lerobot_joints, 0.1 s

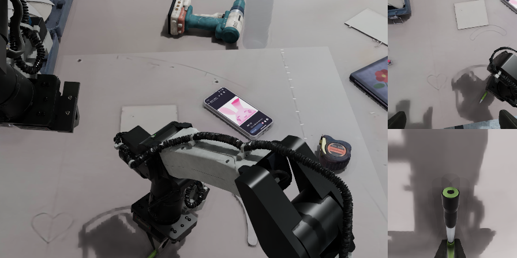R joints 49 129 98 -62 -15 83, 240 112 17, -22 13 -97, -56 -83 2, 8. L joints 13 78 98 -84 7 11, 278 270 310, 46 -2 -89, -1 -100 2, 94. Camera -146 12 792, 66 6 -75, 9 -100 0
{"right_j1.pos": 49.3, "right_j2.pos": 129.2, "right_j3.pos": 98.4, "right_j4.pos": -62.0, "right_j5.pos": -14.5, "right_j6.pos": 83.2, "right_grip.pos": 8, "left_j1.pos": 12.7, "left_j2.pos": 77.5, "left_j3.pos": 98.0, "left_j4.pos": -83.7, "left_j5.pos": 7.2, "left_j6.pos": 10.8, "left_grip.pos": 100}

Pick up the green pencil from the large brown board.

{"right_j1.pos": 49.6, "right_j2.pos": 121.4, "right_j3.pos": 97.9, "right_j4.pos": -64.1, "right_j5.pos": -10.2, "right_j6.pos": 81.1, "right_grip.pos": 0, "left_j1.pos": 12.7, "left_j2.pos": 77.5, "left_j3.pos": 98.0, "left_j4.pos": -83.7, "left_j5.pos": 7.2, "left_j6.pos": 10.8, "left_grip.pos": 100}
